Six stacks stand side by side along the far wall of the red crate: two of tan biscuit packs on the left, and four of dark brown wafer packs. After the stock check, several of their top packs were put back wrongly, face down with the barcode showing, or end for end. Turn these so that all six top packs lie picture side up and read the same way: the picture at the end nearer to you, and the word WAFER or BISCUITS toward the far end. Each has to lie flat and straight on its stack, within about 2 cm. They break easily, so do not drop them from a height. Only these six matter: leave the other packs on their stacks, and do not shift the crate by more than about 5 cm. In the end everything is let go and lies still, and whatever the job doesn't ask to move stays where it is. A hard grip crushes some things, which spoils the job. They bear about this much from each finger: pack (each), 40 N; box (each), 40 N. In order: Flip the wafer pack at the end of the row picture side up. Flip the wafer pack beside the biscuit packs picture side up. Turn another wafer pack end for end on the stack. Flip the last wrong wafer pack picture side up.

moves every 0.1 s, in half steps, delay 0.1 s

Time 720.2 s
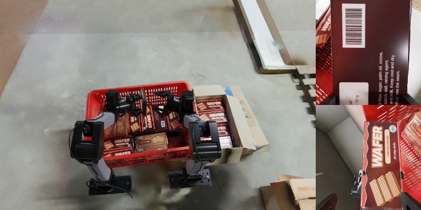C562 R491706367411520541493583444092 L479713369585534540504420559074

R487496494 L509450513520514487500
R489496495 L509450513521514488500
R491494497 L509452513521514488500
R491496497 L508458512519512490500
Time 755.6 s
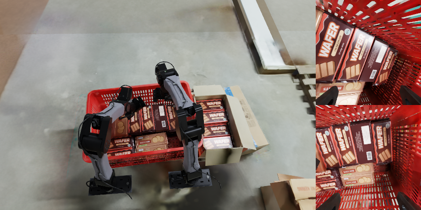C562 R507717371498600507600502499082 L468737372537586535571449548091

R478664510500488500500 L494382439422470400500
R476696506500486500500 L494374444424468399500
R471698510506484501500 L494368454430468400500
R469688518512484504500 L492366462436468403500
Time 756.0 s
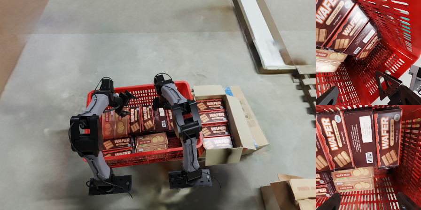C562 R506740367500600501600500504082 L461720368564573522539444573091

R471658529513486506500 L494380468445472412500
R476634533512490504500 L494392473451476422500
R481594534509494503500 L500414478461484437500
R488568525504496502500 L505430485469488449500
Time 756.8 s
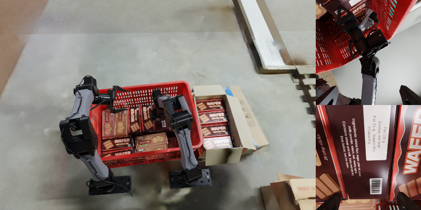C562 R502770368500600502600500510082 L457700364585548520505454589091

R493512514 L502480499486496475500
R494512513 L502480499487496477500
R494512509 L502484499488496479500
R497510502 L504490499492498484500
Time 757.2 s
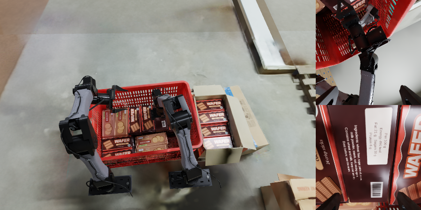C562 R502770370499600504599500510082 L457698364587545520502456590091

R497506499 L506494498492500488500
L504496499496500493500
hold
hold
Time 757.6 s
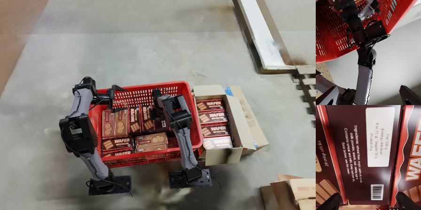C562 R502771370499600503599501511082 L458697364590540519498460591091

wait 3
R499508498499498498500
R498516497
R497522495496496498500
R498524494
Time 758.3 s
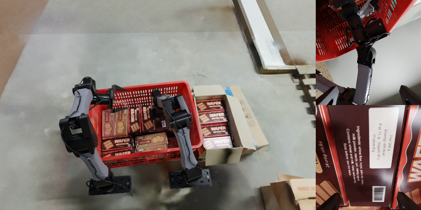C562 R501773370499600503599501512082 L458697364590539519498460592091

R498516497
R501506497
R500500500
hold
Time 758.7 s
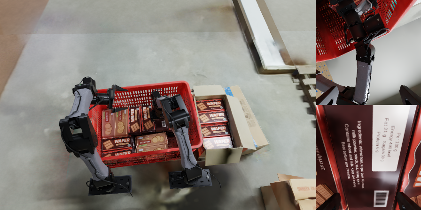C562 R501775369499600501599500513082 L458697364590539519498460592091

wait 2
R503508501
R503514501497500499500
R503526501496500498500
R503534501493500497500
R503534498493500497500
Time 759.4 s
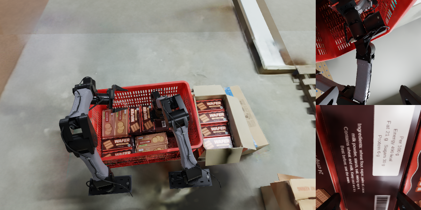C562 R500777370500600501599500513082 L458697364590539519498460592091

R503528498
R502528496
R502526496
R502524496
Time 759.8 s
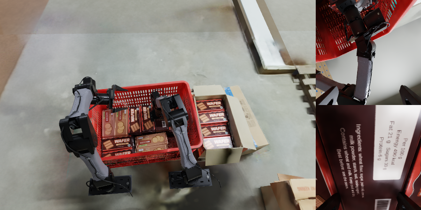C562 R501779370501600499599499513082 L458697364590539519498460592091

R502524496
R502524496
R501524497
R501524497
R501524497
R501524497
R502524496
R501524497
R501524497
R501524497
R502514496
R499502496501500502500
R499486496504500502500
R501472494505500504500
R501464494508500504500
R501458497508500504500
R500460500505500504500
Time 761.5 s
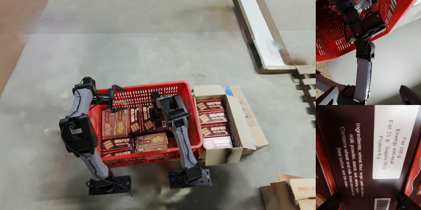C562 R501778369501600500599499513082 L458697364590540519498460591091

R499462506505500504500
R499464506507500503500
R500464507507500503500
R500464507507500503500
R500466507507500503500
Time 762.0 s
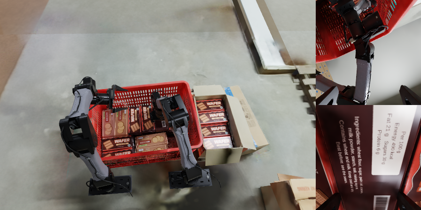C562 R501777369500600500599500513082 L458697364590540519498460591091

R498470508507502503500
R501482504
R502496499
R504504495
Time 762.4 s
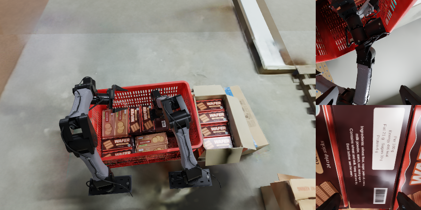C562 R500773370499600504599501514082 L458697364590540519498460591091

R502504496
R501504497
R501504497
R501504497
R501504497
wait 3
R504510499497500499500
R506518498494502499500
R504518499
R503516501
R503516501
R503516501
R503516501
R503516501
R503516501
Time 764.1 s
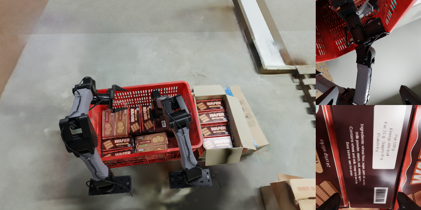C562 R500773370499600503599501513082 L458697364590540519498460591091

R503512498
R504506495
R505502497
R503500498
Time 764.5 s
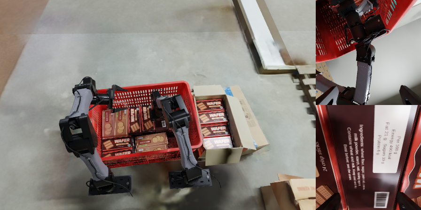C562 R500775370499600502599501513082 L458697364590540519498460591091

hold
hold
R501500494
R501500494
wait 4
R502500496
R507502496
R507502496
R506502494
R504502495
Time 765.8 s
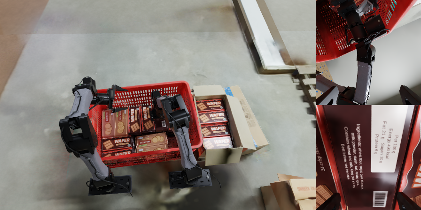C562 R501775370499600502599501513082 L458697364590540519498460591091

R504502495
R504502495
R504502495
R502502496
hold
R499498503
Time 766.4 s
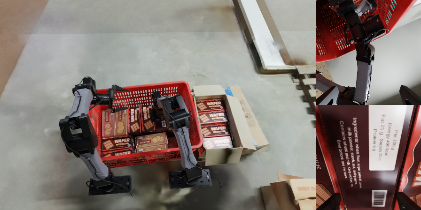C562 R502776368500600501599500513082 L458697364590540519498460591091

R499496506
R499496506
R498496508
R497496507
R497502509
R497510509
R496522508499500498500
R497532507
